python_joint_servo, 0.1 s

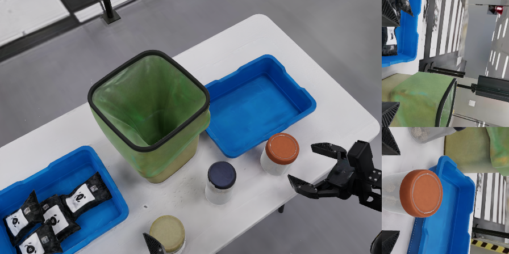R joints 46 -22 -2 -133 -15 21 1, 329 -211 87, 83 24 -51, 27 -96 0, 108. L joints 45 1 15 -138 19 10 -18, 369 261 217, 98 -16 -15, -14 -98 17, 108. Camera 168 220 953, 40 -26 -88, -55 -83 0
right.servo_j([0.801, -0.391, -0.029, -2.326, -0.263, 0.369, 0.022])
right.gripper.move(0.108)
left.servo_j([0.785, 0.012, 0.263, -2.402, 0.323, 0.182, -0.307])
left.gripper.move(0.108)

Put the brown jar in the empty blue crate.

right.servo_j([0.692, -0.380, 0.018, -2.239, -0.251, 0.381, 0.020])
